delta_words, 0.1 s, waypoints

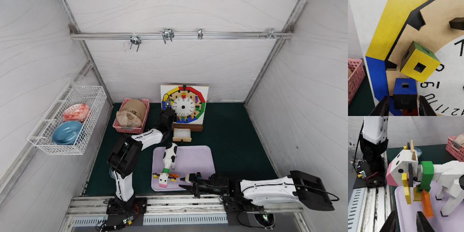R 40 735 191, -94 27 20, 20 -2 98, 27. L -32 681 623, 3 24 97, 100 -1 -3, 34. Camera 881, 0 77 64, 100 0 0

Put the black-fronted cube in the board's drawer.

R right 0 tipaway 0 open 1 L down 3 away 9 cw 1 open 1
